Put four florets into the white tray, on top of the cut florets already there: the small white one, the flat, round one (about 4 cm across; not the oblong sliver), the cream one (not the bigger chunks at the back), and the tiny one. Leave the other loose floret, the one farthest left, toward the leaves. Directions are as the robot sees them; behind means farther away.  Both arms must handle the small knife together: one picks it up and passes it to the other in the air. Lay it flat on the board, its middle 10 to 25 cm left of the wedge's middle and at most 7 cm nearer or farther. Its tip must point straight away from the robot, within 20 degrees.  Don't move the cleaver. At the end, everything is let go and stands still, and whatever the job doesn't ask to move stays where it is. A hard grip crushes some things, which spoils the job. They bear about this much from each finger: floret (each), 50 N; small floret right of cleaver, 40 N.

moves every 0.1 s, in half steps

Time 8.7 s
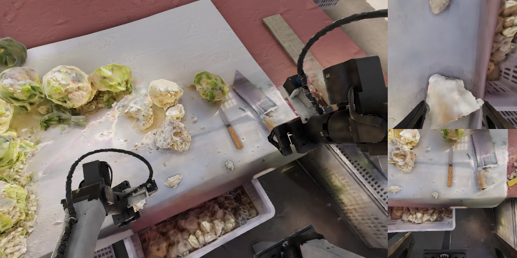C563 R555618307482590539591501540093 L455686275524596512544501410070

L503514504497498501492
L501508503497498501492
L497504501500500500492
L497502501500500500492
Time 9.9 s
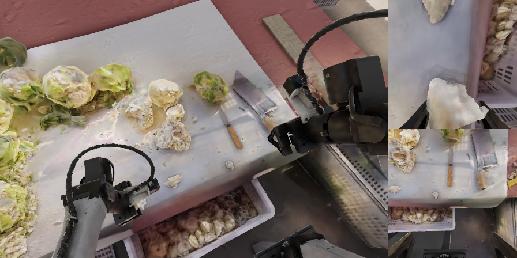C563 R555618307482590539591501540093 L457680275524596510544499410062

L505434494
L504464491
L503474493
L501474498
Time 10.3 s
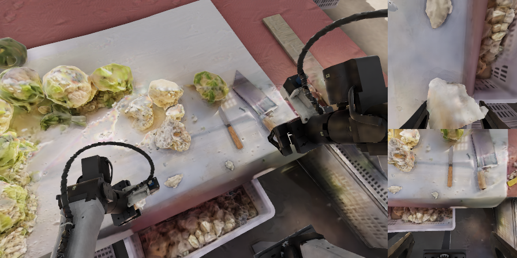C563 R555618307482590539591501540093 L457677274524596510544498410062

L500474500
L499474502
L499478506505500503500
L499486506
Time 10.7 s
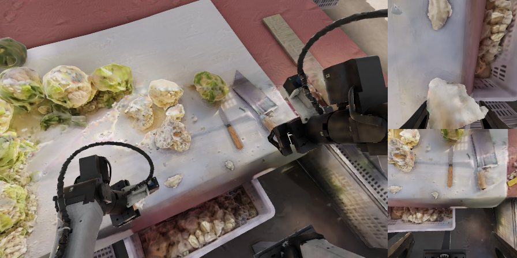C563 R555618307482590539591501540093 L457674274524596511544500410062

L499496502
hold
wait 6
L525502481
L548504463
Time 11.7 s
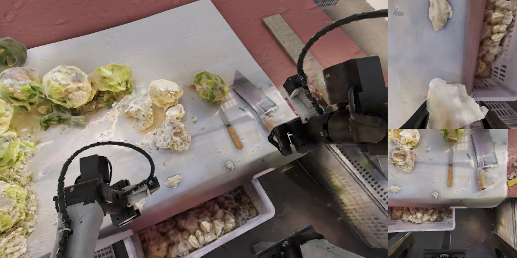C563 R555618307482590539591501540093 L459674273523597511544500410062

L568502446
L548500463
L544500468502498501500
L548506465
